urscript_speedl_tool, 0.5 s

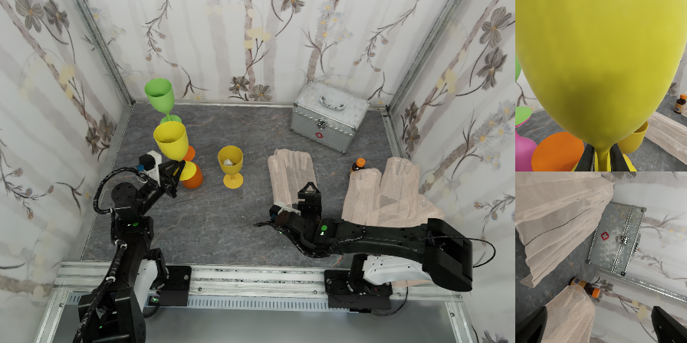R 174 800 407, 18 35 92, -11 -92 37, 89. L -216 710 469, 59 -4 81, 80 -9 -59, 15. Camera 951, 1 85 53, 100 -1 0

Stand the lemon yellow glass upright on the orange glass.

speedl(in_tool([-0.009, 0.000, -0.002, 0.01, -0.02, 0.04]), a=5) # right
rq_move(0) # right
speedl(in_tool([-0.030, -0.094, 0.073, 0.00, -0.01, -0.03]), a=5) # left
rq_move(255) # left
